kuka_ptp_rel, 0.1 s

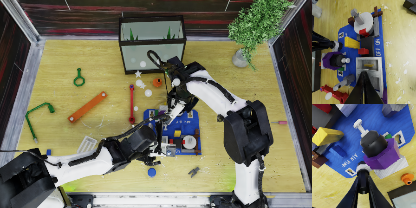R joints 28 121 97 -65 0 -114, 353 -109 61, 0 0 -100, 62 79 0, 20. L joints -57 93 40 3 -2 44, 216 -18 47, 38 -53 -76, -89 4 -46, 0. Camera 4 -5 857, 42 -1 -91, 0 -100 1

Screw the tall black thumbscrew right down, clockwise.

R: PTP_REL {A1 -0.06, A2 0.17, A3 0.18, A4 -0.20, A5 -0.21, A6 6.58}
R: GRIP(16.2)
